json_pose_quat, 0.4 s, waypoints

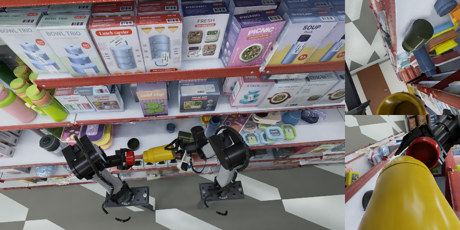R 197 14 249, -5 96 -28, 21 29 94, 81. L 198 209 200, 31 -78 -54, 91 7 41, 67. Camera -119 -1 1181, 50 -1 -87, -5 -100 -2
{"right": {"position": [0.197, 0.014, 0.249], "rotation": [0.082, -0.068, -0.798, -0.593], "gripper": 0.081}, "left": {"position": [0.198, 0.209, 0.200], "rotation": [0.451, 0.664, 0.575, -0.160], "gripper": 0.067}}

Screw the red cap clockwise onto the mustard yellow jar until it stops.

{"right": {"position": [0.209, 0.026, 0.256], "rotation": [0.029, -0.032, -0.791, -0.610], "gripper": 0.061}, "left": {"position": [0.199, 0.204, 0.212], "rotation": [0.473, 0.646, 0.573, -0.177], "gripper": 0.053}}
